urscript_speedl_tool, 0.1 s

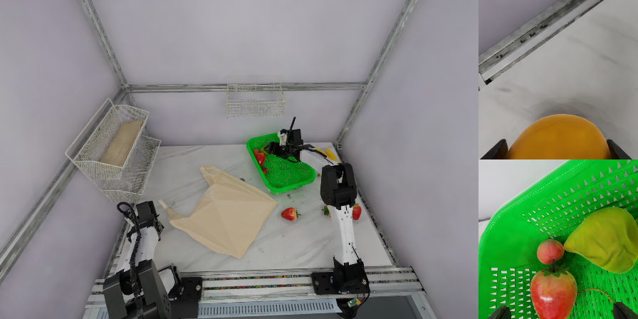R 175 763 738, -52 62 59, 82 54 16, 76. L -391 811 299, -52 83 20, 52 13 84, 72. Camera 860, 0 75 66, 100 0 0

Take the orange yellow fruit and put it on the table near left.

speedl(in_tool([0.000, 0.000, 0.000, 0.00, 0.00, 0.00]), a=5) # right
rq_move(47) # right
speedl(in_tool([-0.010, 0.000, 0.014, 0.00, 0.00, 0.00]), a=5) # left
rq_move(63) # left
